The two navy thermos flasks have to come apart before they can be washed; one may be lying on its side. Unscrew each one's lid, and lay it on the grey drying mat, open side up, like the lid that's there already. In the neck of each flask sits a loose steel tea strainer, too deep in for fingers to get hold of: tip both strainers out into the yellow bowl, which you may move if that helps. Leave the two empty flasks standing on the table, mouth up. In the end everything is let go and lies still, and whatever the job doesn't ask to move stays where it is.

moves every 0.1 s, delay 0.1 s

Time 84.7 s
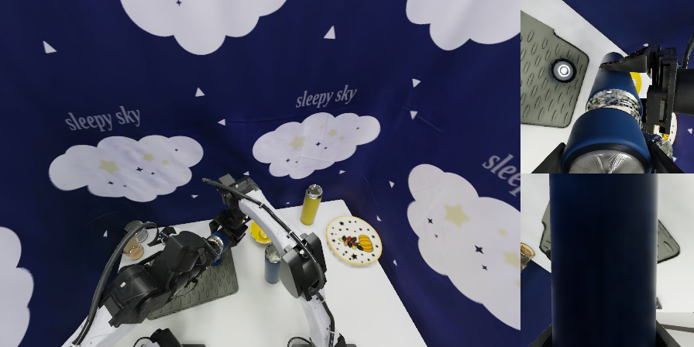C546 R467672337458589480581527448065 L462651316520573566566441545065

R499501497 L500481493503499497490
R499501497 L500481494504499497490
R500501497 L500483497504499497490
R499501498 L499485499504498497490
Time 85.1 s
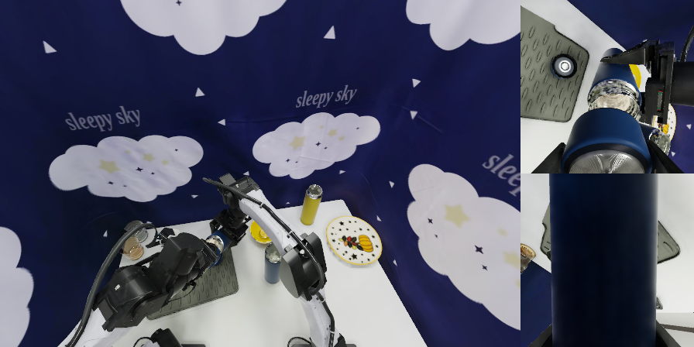C546 R467672337458589480581527447065 L462649314521573565566440545065

R499501498 L499487500504498498490
R500501498 L498488500503498498490
L498488500503499498490
L499488500504499498490
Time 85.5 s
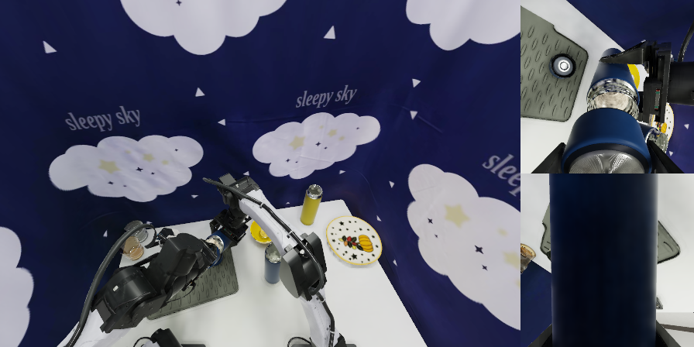C546 R467672337458589480581527447065 L462648314522572566565439545065

L499491501503499499490
L499494501
L499496501
hold
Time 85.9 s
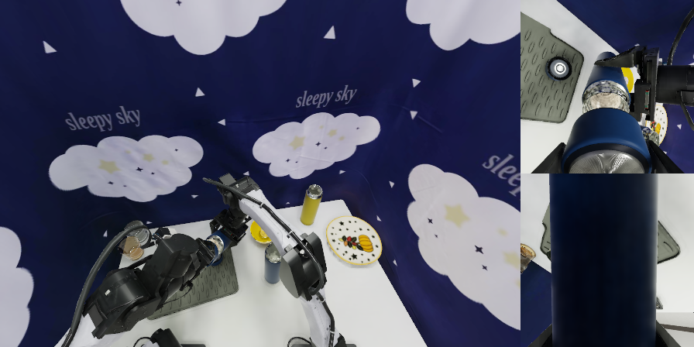C546 R467672337458589480581527447065 L462645314522569569564436543065

hold
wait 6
R502506505503495501490 L500500499502502501490
R503513510506491501490 L500499499504503501490
R504519516510484502490 L499499500507505502490
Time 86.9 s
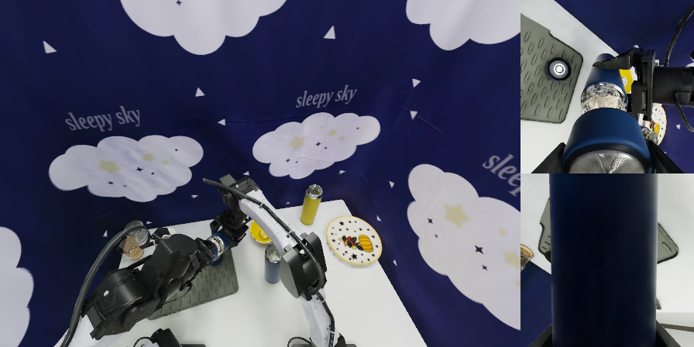C546 R467673337458589480582527450065 L462644314523569569564436542065

R507524522512481502490 L499502502508506503490
R510527524513478502490 L498505503509507505490
R510528524514476501490 L497505504510507506490
R509525522515475502490 L496507507510508508490
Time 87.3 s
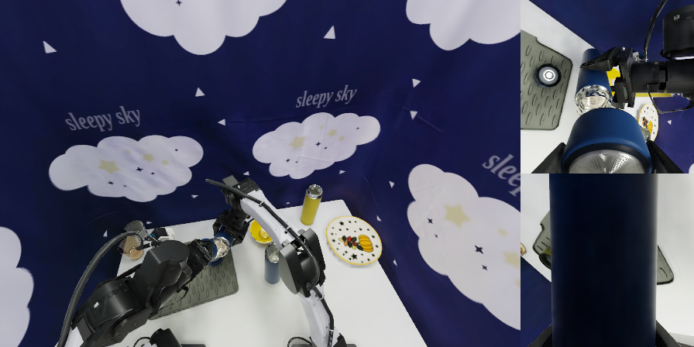C546 R469680343459589482589534470065 L462642314528560575565431531065

R508522521516474502490 L495508508511508508490
R508520519516474502490 L494508509511508509490
R508519519516474502490 L496509509511509509490
R508517517516475502490 L498509509511510509490
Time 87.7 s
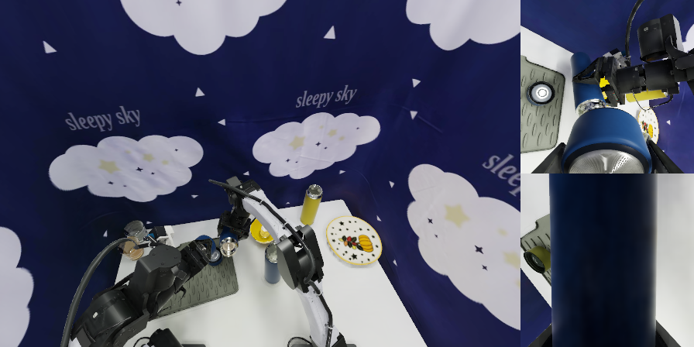C546 R470686348460590485592540497065 L460642317529550582570431517065

R508516516516475502490 L499510509510510508490
R507512515516475501490 L499510509510510508490
R506508514516475501490 L500510509510511508490
R505506513517475501490 L501509509511511508490
